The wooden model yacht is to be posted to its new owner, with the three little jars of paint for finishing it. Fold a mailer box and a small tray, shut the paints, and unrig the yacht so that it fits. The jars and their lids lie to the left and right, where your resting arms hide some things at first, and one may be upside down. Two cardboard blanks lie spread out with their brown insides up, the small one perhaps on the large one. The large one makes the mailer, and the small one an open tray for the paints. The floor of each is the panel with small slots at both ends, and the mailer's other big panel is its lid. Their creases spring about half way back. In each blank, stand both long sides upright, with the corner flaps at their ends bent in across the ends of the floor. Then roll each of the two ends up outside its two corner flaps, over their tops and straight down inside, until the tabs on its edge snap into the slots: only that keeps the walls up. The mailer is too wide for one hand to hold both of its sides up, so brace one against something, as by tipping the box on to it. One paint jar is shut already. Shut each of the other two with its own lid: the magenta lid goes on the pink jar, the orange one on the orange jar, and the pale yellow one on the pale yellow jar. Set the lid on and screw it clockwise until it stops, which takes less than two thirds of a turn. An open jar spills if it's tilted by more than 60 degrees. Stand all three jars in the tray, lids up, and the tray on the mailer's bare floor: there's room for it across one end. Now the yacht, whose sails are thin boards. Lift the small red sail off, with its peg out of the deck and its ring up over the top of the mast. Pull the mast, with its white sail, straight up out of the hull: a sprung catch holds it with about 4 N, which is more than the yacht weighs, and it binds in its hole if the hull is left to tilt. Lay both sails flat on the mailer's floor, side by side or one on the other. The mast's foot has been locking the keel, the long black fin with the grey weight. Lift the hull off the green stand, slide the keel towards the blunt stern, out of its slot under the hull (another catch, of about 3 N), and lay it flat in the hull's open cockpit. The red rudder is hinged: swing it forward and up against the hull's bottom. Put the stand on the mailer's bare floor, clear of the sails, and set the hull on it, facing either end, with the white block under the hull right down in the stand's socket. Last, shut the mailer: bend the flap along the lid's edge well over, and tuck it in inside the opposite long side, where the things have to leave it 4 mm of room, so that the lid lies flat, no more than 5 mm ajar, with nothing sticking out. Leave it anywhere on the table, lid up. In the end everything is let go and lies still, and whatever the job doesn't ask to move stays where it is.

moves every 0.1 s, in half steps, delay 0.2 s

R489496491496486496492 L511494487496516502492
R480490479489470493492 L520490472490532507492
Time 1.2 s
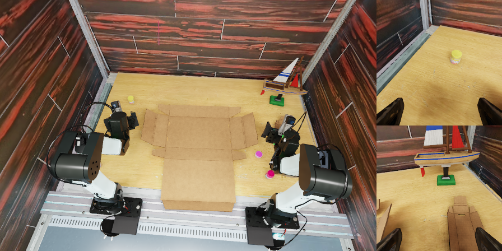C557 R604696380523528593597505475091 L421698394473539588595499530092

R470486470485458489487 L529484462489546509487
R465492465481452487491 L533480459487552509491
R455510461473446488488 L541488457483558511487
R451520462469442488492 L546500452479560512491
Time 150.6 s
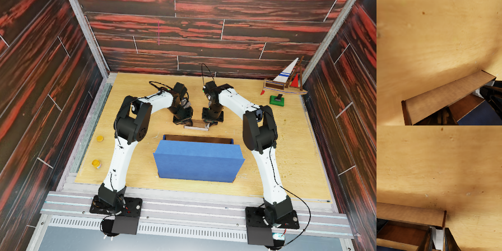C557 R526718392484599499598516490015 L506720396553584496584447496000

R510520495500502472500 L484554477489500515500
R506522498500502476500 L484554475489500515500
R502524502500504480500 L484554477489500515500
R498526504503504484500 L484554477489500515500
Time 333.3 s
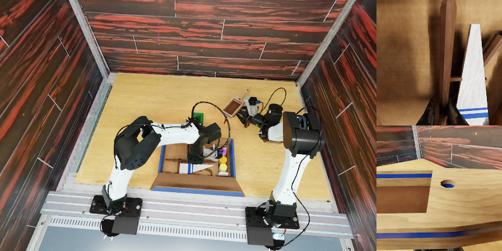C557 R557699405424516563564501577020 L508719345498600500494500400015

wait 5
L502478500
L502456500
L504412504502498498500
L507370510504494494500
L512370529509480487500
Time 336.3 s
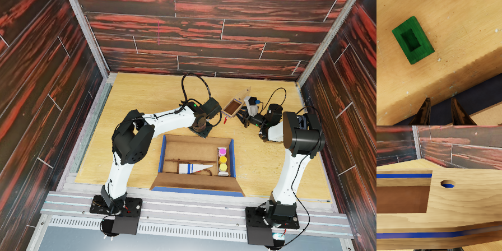C557 R557699405424516563564501577020 L515705379510592538584512447026

L514480571527460480505
L511478567527462482505
L511480569525462482500
L507478560521472486500
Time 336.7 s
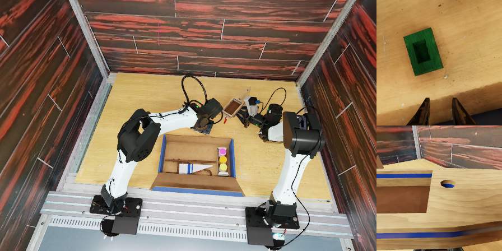C557 R557699405424516563564501577020 L516708386508589546594509466029

L504476554521474488500
L504474552519476488500
L506476552521476488500
L506478552519476488500
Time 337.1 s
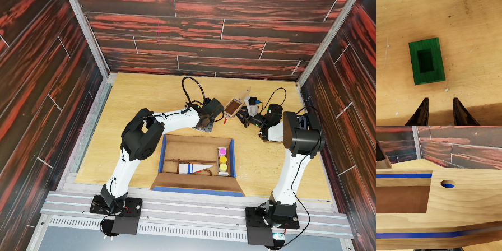C557 R557699405424516563564501577020 L517709390506586550597507477030

L502480550519476490500
L504478550519478490500
L502476546517482493500
L501472540515486493500
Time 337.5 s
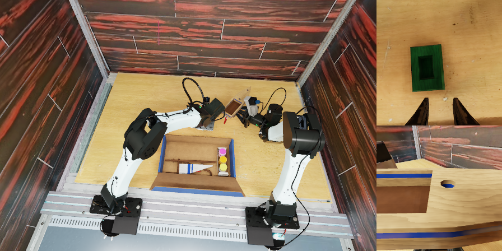C557 R557699405424516563564501577020 L518711393504585553599505486030

L501470536516488495500
L498470532516490495500
L500470532514492495500
L500472530514494497500
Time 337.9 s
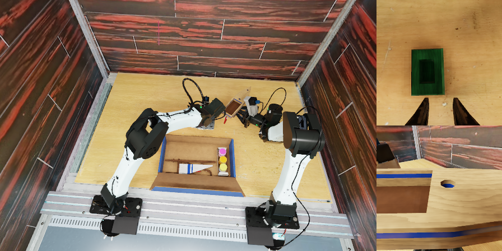C557 R557699405424516563564501577020 L518711394503584555599503490030

L500474526512494497500
L499482518508496497500
L499492508
hold
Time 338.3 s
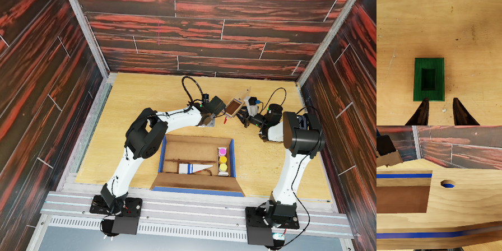C557 R557699405424516563564501577020 L518708397503581559600502492030

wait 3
L503514510
L502528522
L503540534
L503550536
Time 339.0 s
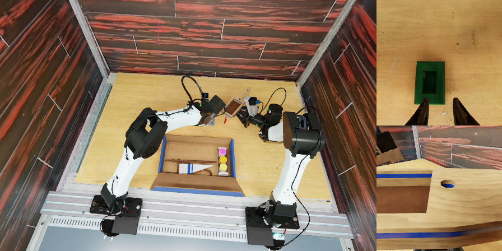C557 R557699405424516563564501577020 L518708399502580560600502493030

L504536524
L509518509500506500500
L512512501500508498500
L512518501500508498500
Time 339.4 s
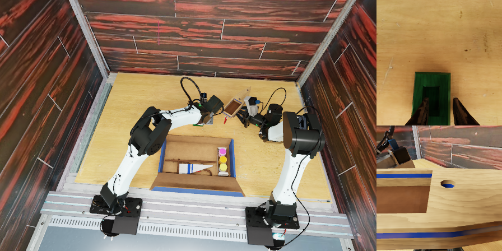C557 R557699405424516563564501577020 L517714404500580560600503496030

L510528499498508500500
L506540496496506502500
L502540494494506502500
L499534492494506502500
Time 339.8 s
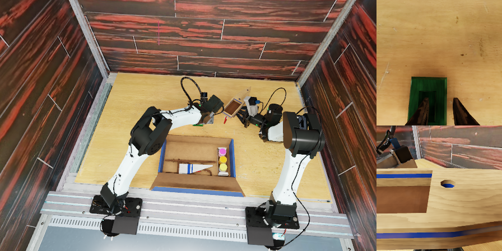C557 R557699405424516563564501577020 L519714406502578562600501495030

L499524490494506502500
L499522490494506502500
L497522488494506504476
L497524488492506505476
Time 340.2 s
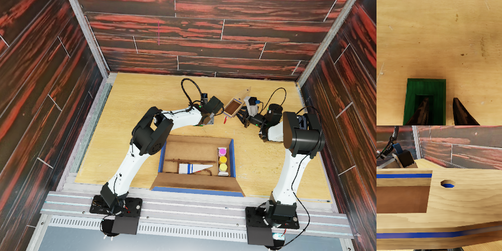C557 R557699405424516563564501577020 L519716406503578562600500495030

L497522488494504504488
L497520488494504502493
L497520488494504502493
L497520488494504502493
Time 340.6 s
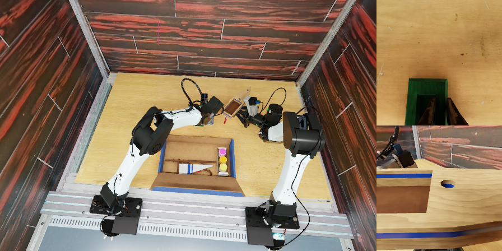C557 R557699405424516563564501577020 L519716406503578562600501494014

L497520488494502502490
L497520488492502503490
L497520488492502503490
L497520488492502503490
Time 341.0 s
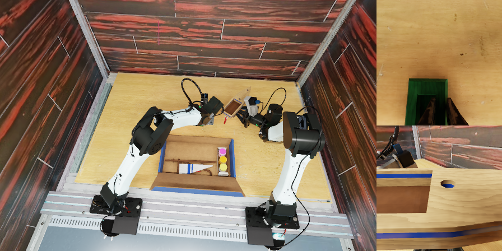C557 R557699405424516563564501577020 L519716406503578562600501494014

L497478488494510502490
L497438488494518502490
L497412486494532502490
L499388484494544502490
L500374476502550498490
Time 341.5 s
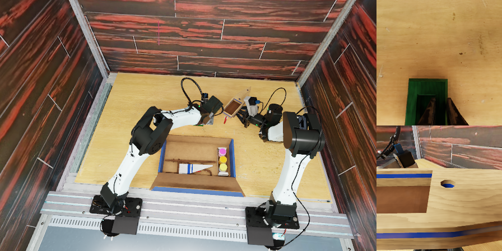C557 R557699405424516563564501577020 L519716406505580560599502489014

L500370470506554494490
L494388450508554493490
L495406438509556491490
L496420428509556491490
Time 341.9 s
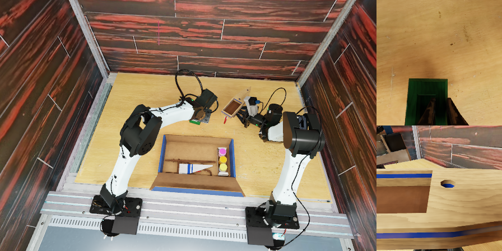C557 R557699405424516563564501577020 L516706401516583553594503467014

L498420428511556489490
L501416432513556485490
L501412432515556485490
L501414432515556483490
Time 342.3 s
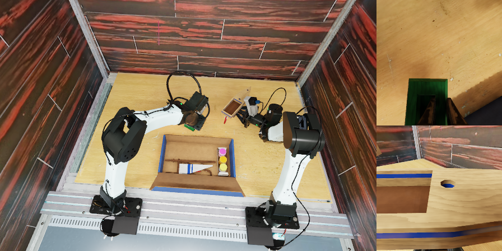C557 R557699405424516563564501577020 L511703387528586543582502443014

L501418430513556485490
L498424426513556485490
L496428422511556485490
L490434417509558487490
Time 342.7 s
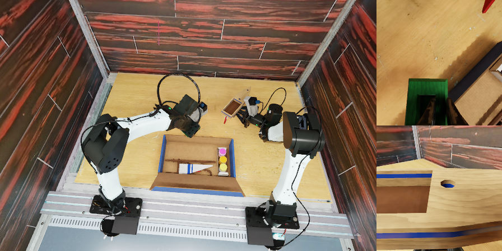C557 R557699405424516563564501577020 L508697375541585534564500423014

L487436413507558489490
L488448419505558490490
L490462423505558490490
L495488438503556490490
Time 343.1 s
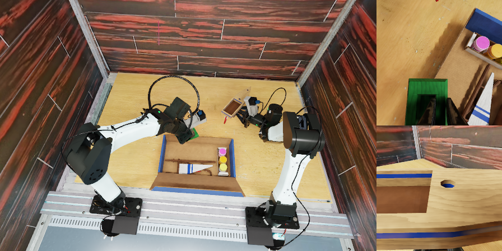C557 R557699405424516563564501577020 L505692363551583523542499409014

L498506454503554492490
L504504470503544490490
L509504481505536490490
L511506487503530490490
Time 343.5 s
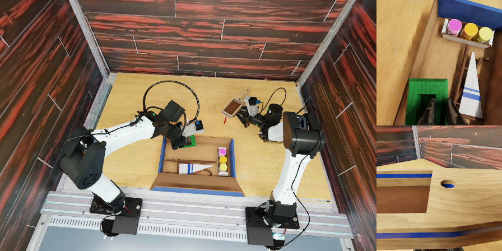C557 R557699405424516563564501577020 L503694355555583509518498402014

L513504491503526490490
L516498497503520488490
L516494497503518488490
L516492499503516488490
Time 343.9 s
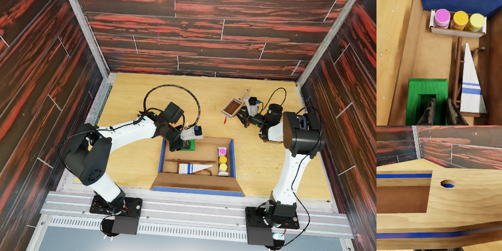C557 R557699405424516563564501577020 L502699353556583501505497400014

L516492499503516488490
L514494499503516490490
L514488499503512490490
L514484499503508490490
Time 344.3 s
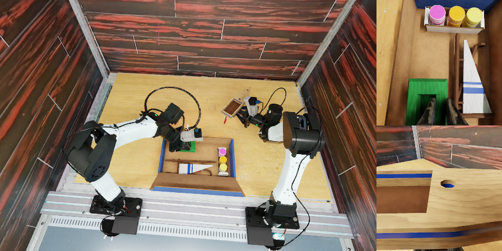C557 R557699405424516563564501577020 L502702353556583497499497400014

L514478499503506488490
L514476499501504488490
L514476499501504490490
L514476499501504490490
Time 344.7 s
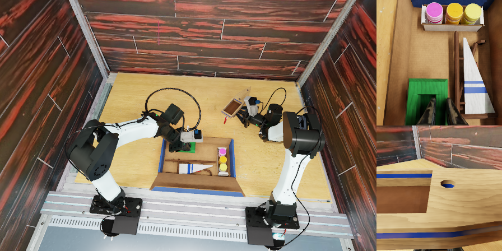C557 R557699405424516563564501577020 L502703353556583496496498400014

L512476501501502490490
L512478501501502492490
L508480503504500494490
L506482506
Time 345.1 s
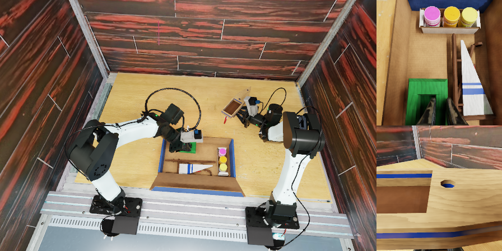C557 R557699405424516563564501577020 L503703352558581494494497400014

L504484506
L504488506
L502492504
L502496504
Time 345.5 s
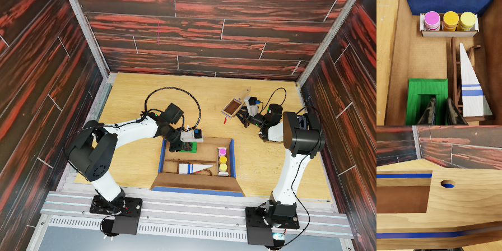C557 R557699405424516563564501577020 L504701353559580495494498400014

hold
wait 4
L508512503
L517524509
L519542509
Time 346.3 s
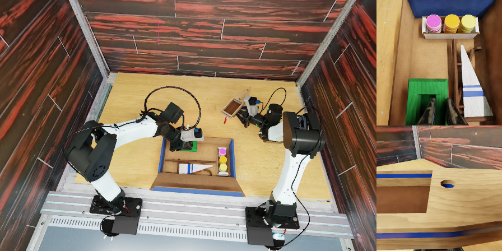C557 R557699405424516563564501577020 L504700353560580496494499400014

L517562509
L512580501
L504592494496500504490
L497584488494500506490
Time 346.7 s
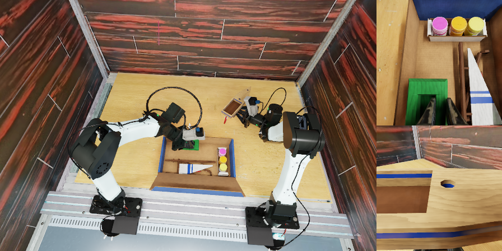C557 R557699405424516563564501577020 L507703356562579498495501400014

L495568488496500506490
L497550492
L495546490
L493546487496502506490
